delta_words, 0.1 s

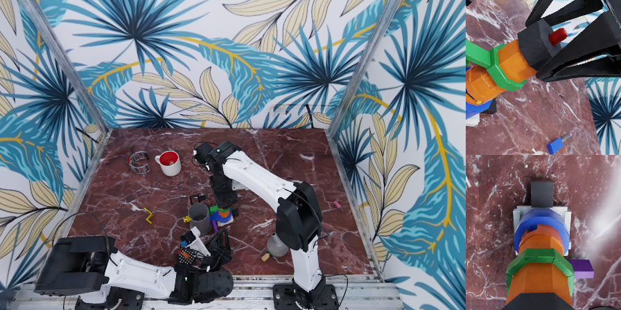R -24 734 383, -1 100 0, 33 0 -94, 59. L -24 738 267, 27 20 94, 58 -81 1, 23. Camera 883, 1 78 62, 100 -1 0

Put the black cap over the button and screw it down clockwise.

R right 0 tipaway 0 open 1 L tipaway 0 open 1
